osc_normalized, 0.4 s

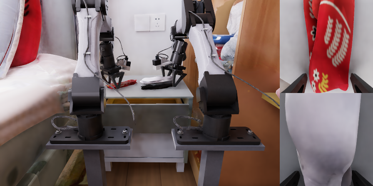R 453 -97 22, -11 27 -96, 93 38 0, 89. L 423 175 20, 9 -11 -99, -73 -69 1, 75. Camera -416 13 285, 94 4 -35, 4 -100 -2

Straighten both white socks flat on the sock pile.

[-0.011, -0.005, 0.175, -0.081, -0.026, -0.001, -0.95, -0.008, 0.000, 0.186, 0.000, 0.002, 0.000, -0.65]
